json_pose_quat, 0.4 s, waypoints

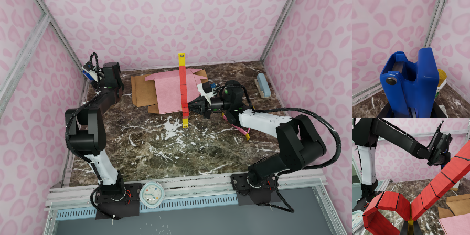R 265 -25 244, 2 100 -3, 100 -2 -8, 6. L 495 398 208, 62 73 -29, 79 -60 16, 39. Camera -164 39 869, 52 -2 -85, -8 -100 -3
{"right": {"position": [0.265, -0.025, 0.244], "rotation": [0.508, -0.533, -0.480, -0.477], "gripper": 0.006}, "left": {"position": [0.495, 0.398, 0.208], "rotation": [0.207, -0.698, -0.397, -0.559], "gripper": 0.039}}

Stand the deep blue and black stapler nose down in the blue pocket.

{"right": {"position": [0.261, -0.027, 0.256], "rotation": [0.505, -0.508, -0.494, -0.493], "gripper": 0.000}, "left": {"position": [0.495, 0.398, 0.210], "rotation": [0.207, -0.697, -0.397, -0.561], "gripper": 0.000}}
